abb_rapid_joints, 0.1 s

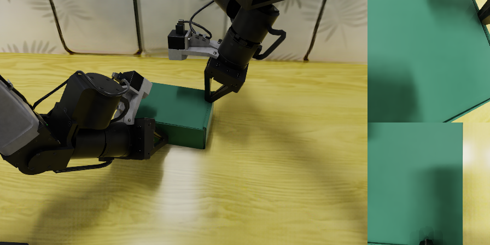R joints 32 114 86 -54 -19 -44, 314 -48 77, -7 36 -93, 97 -20 -15, 0. L joints -48 96 20 41 3 -38, 239 39 32, 51 -64 -58, -38 -77 51, 0. Camera -148 -21 514, 67 3 -75, 5 -100 0
T_ROB_R: MoveAbsJ [31.5,114.0,86.1,-53.7,-19.0,-44.3], vmax, fine, tool0;
T_ROB_R: g_MoveTo 0.0;
T_ROB_L: MoveAbsJ [-48.2,95.7,20.2,40.7,3.1,-37.7], vmax, fine, tool0;
T_ROB_L: g_MoveTo 0.0;

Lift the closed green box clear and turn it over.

T_ROB_R: MoveAbsJ [31.4,113.8,87.2,-55.1,-19.0,-44.5], vmax, fine, tool0;
T_ROB_L: MoveAbsJ [-49.6,94.0,18.0,41.1,2.1,-38.1], vmax, fine, tool0;
